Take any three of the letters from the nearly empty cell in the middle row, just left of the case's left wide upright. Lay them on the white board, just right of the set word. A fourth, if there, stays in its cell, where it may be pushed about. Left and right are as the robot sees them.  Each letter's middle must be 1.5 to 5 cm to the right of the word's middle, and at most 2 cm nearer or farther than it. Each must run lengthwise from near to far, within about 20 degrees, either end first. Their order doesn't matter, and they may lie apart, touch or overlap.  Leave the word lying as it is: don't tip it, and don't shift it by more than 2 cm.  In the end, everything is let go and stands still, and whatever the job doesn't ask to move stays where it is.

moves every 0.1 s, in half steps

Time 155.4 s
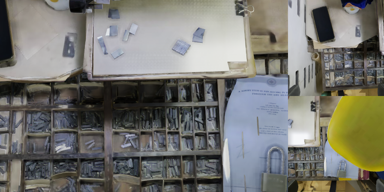C571 R568629308497588547600503501094 L434627309502587549600498498094

R485506478502490500500
R471510454504480499500
R451518440504470501488
R435514440510464501488
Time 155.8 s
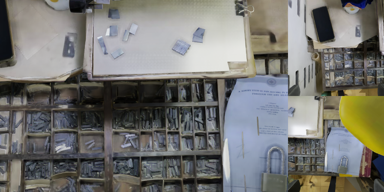C571 R564633301494589545600503508086 L434627309502587549600498498094

R430518449510462501493
R426532464506464501487
R428536478504466501488
R425542486504468501494
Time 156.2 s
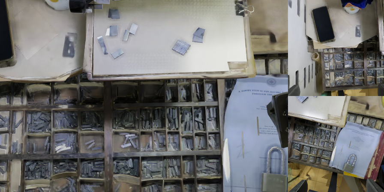C571 R554639294486589543597503526071 L434627309502587549600498498094

R451522495506480501500
R453522498506484501487
R450526503506486501487
R437542499504482501494
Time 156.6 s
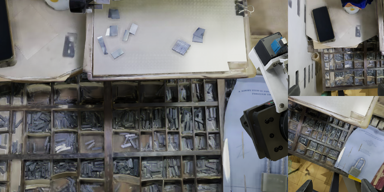C571 R542647292478590537591505542058 L434627309502587549600498498094

R458528502504490501500
R459524508506492501488
R453526513508490501488
R439542509504484499493
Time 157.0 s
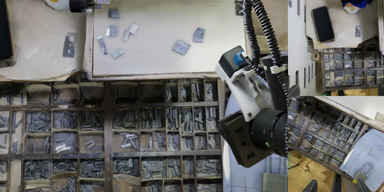C571 R534654291474591533586506551047 L434627309502587549600498498094

R457528510504492499500
R456530516504492499488
R450536519504490497488
R435550515500484498493
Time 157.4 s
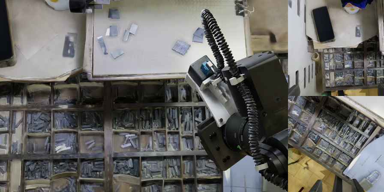C571 R526661291472591529581506559035 L434627309502587549600498498094

R454534515502490498500
R454532517504492499500
R446532518504488499500
R433548513500482498500
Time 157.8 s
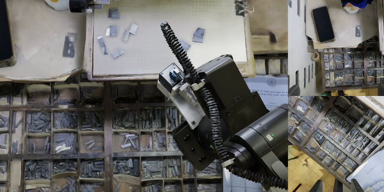C571 R517668291471592524575506566034 L434627309502587549600498498094

R451536513500488498500
R449534513502488500500
R443534512502484500500
R429548510500480498500
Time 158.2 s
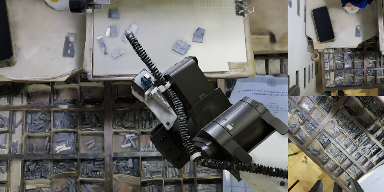C571 R509675292470593520569507572034 L434627309502587549600498498094

R449538507500484498500
R447536509502482500500
R441536508502478500500
R428550506500472498500
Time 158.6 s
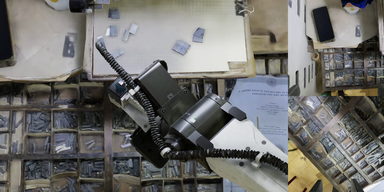C571 R501684292472595514562507578034 L434627309502587549600498498094

R442534506500478498500
R439526513502476502500
R428520516503474504500
R413532514500468502500
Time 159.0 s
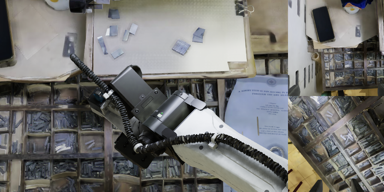C571 R494692292475596508554507584034 L434627309502587549600498498094

R411542511498462500500
R414546508498460500500
R422540507498462500500
R426544504498460500500
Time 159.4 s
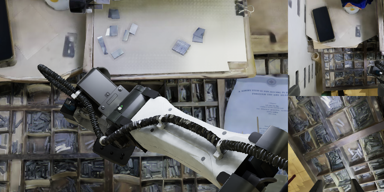C571 R484702293477597501539508592034 L434627309502587549600498498094

R430548502498458498500
R440542502498462498500
R451540499495464497500
R461534497495466497500
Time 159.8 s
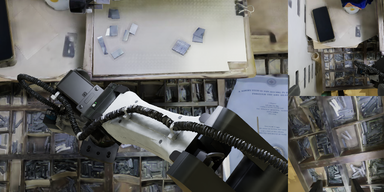C571 R477711294480598496523509597034 L434627309502587549600498498094

R467532497495470495500
R475530491495472495500
R481522491495478495500
R486518490495482495500
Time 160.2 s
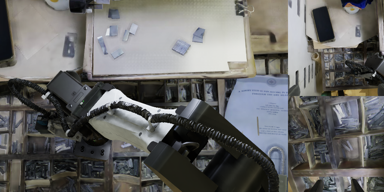C571 R473716295482598494512508599034 L434627309502587549600498498094

R490516489495484495500
R492518489495484493500
R494518487493484493500
R494518487493484493500
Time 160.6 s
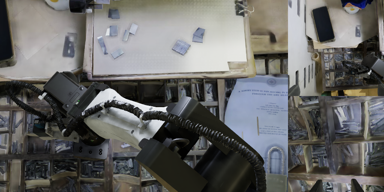C571 R472718295483598493507508599034 L434627309502587549600498498094

R498518486493484491500
R500514486493486491500
R502508484493490493500
R504504483493492493500
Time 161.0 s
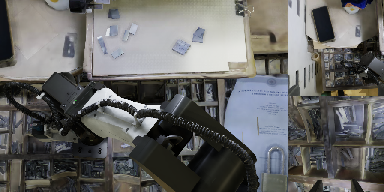C571 R471720295484598493503508600034 L434627309502587549600498498094

R504502483493494493500
R504502483493496493500
R504502483493496493500
R504504485495496493500
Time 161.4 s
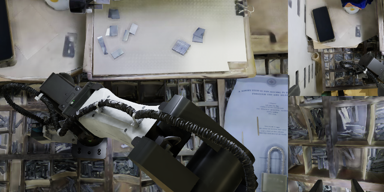C571 R471720294485599491502509600034 L434627309502587549600498498094

R505504489495498495500
R505502493
hold
hold
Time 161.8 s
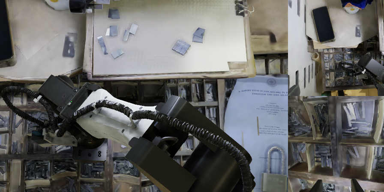C571 R472720293488599489501511599034 L434627309502587549600498498094

hold
hold
R489518493499496504500
R482538486497492505500
R480550487496492503500
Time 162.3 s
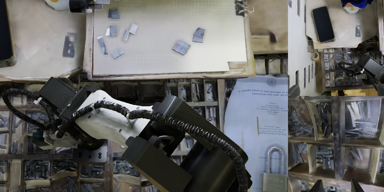C571 R472724291489599487500513599034 L434627309502587549600498498094

R479550491496492503500
R478540499499494504500
R477532505501496504500
R478530505
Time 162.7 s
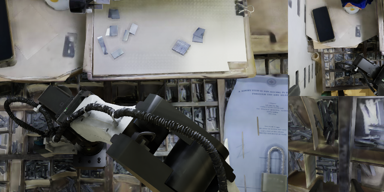C571 R471731290492598483497517599034 L434627309502587549600498498094

R480530503502498502500
R484528500
R484526500500498502500
R492524497
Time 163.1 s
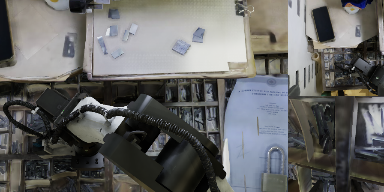C571 R470735290493598483497517598034 L434627309502587549600498498094

R495526495498500500500
R499518506500502500500
R498514516502504502500
R499508533508504503500
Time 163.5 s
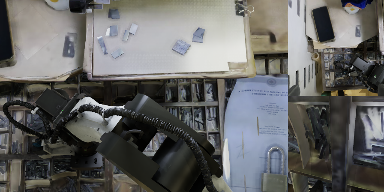C571 R469736290493598483497517598034 L434627309502587549600498498094

R500506544512504502500
R500504557520502501500
R502502568528502500500
R503500564526502500500
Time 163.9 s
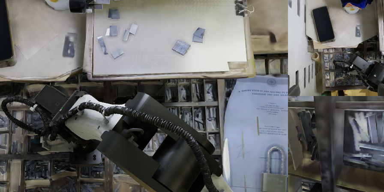C571 R468736293492599486496514599034 L434627309502587549600498498094

R502498558526502500500
R500486540517504504500
R500474526507506507500
R503450522508508511500
R503426524508510517500
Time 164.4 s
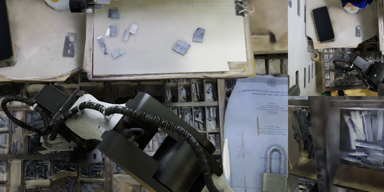C571 R469735293493599487496513599034 L434627309502587549600498498094

R510408527520506513500
R510398531532504512500
R515418532543498502483
R523442533550494493483
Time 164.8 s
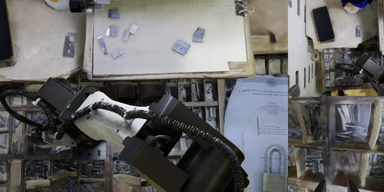C571 R471723296490599497496503600022 L434627309502587549600498498094

R521472531547494491492
R516488526541492492500
R510490531538494495500
R505484534534496499500
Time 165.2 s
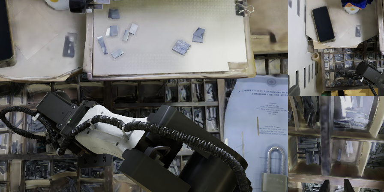C571 R475725296497600509490491599017 L434627309502587549600498498094

R496478531529498502500
R495476525521500505500
R495474523517502506500
R495474521515502506500
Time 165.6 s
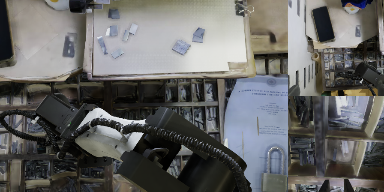C571 R475725297498599513489487599017 L434627309502587549600498498094

R497474519515502506500
R496476517513502506500
R496482513509500505500
R495490507506500503500
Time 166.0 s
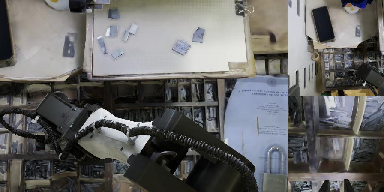C571 R475722299496598519490480598017 L434627309502587549600498498094

hold
hold
hold
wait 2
R492504497494502515505
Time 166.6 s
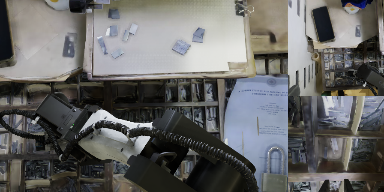C571 R475722299496598520490479597018 L434627309502587549600498498094

R485506496490504528505
R477508495487506538500
R467506499488506544500
R467502507490506542500
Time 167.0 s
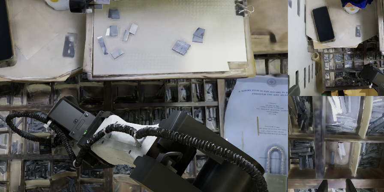C571 R474724297484597517492482598022 L434627309502587549600498498094

R465502507490506542500
R463500507490506542500
R463502507490506542500
R467498509491506536500
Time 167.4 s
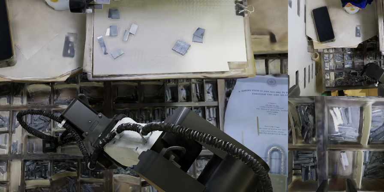C571 R472726296470594514496484599022 L434627309502587549600498498094

R471492510494506527500
R477492509495504519500
R483494508496504513500
R489496508493504511500
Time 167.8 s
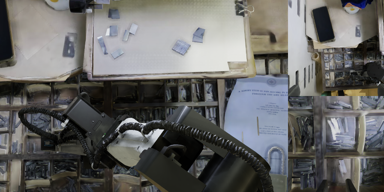C571 R469725297464592514498485599022 L434627309502587549600498498094

R493498507493504509500
R495498505495504507500
R496500503497502505500
hold
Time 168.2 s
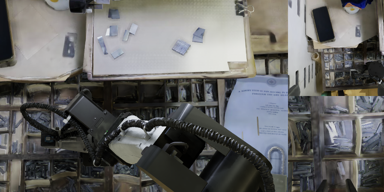C571 R468725297461591512500487599022 L434627309502587549600498498094

hold
hold
R502504502
R502504502
R502504502
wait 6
R499512504
R495520509499500496500
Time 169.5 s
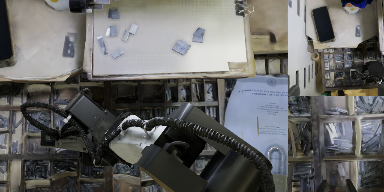C571 R468725297461591512500487599022 L434627309502587549600498498094

R492534513
R488540514497500494500
R490528512
R490524512
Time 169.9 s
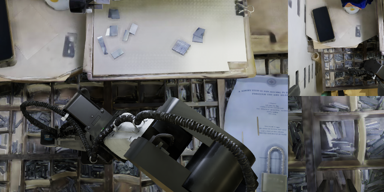C571 R467730299463592511500489599022 L434627309502587549600498498094

R489520510
R491524507499500496500
R493520507
R493518507
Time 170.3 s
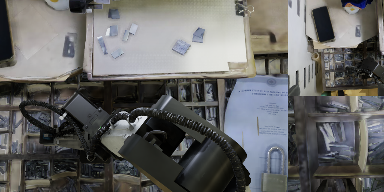C571 R466733300463592510500489599022 L434627309502587549600498498094

R493518507
R495518505
R495518505499500496500
R497516505
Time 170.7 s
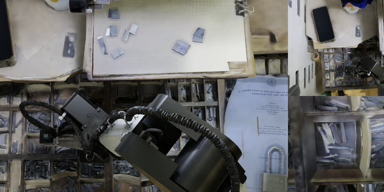C571 R466735300464593510500490599022 L434627309502587549600498498094

R497514505
R498512502
R498510502
R498510502
R498510502
R498510502
R498510502
R498510502
R498510502
R498510502
R498510502500500498485
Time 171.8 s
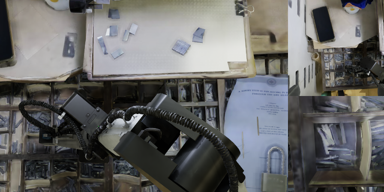C571 R466735300464593509500490600018 L434627309502587549600498498094

R498510502500500498485
R500508502500500498493
R500506500
R500506500
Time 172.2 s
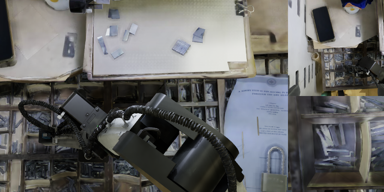C571 R465735300464593509500490600007 L434627309502587549600498498094

R500506500
R499492506502500500500
R498476512505500503500
R503464508505500503500
R506452503505500505500
R506452503505500505500
R506456503505500503500
R502462502
R506470499
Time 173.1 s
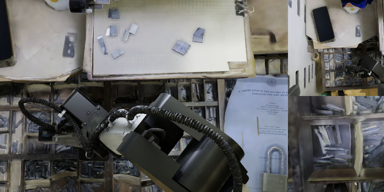C571 R466733301463592510501489599007 L434627309502587549600498498094

R506472499
R506472499
R506474499
R506484499
